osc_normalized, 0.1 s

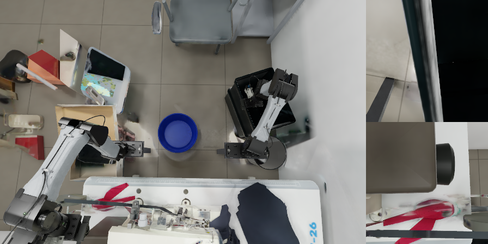R 272 -361 1032, 48 -2 -88, -2 -100 2, 92. L -303 426 455, 5 -2 -100, -21 98 -3, 91. Camera 18 -6 1705, -16 0 -99, -2 100 0

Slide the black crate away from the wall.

[0.000, 0.000, 0.000, 0.000, 0.000, 0.000, -1.00, -0.004, 0.000, 0.002, 0.004, 0.002, -0.293, -1.00]
